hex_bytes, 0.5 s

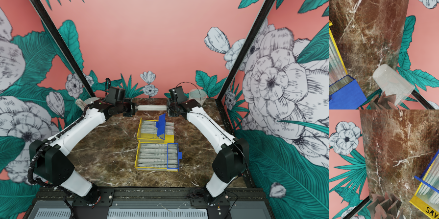R 26 565 483, -32 72 61, 1 65 -76, 8. L -161 568 484, 46 67 58, -1 -65 76, 12. Camera 799, 1 77 64, 100 -1 0

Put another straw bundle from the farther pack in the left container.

8047F07FF81F80A7FFB918078077F3800800800E76
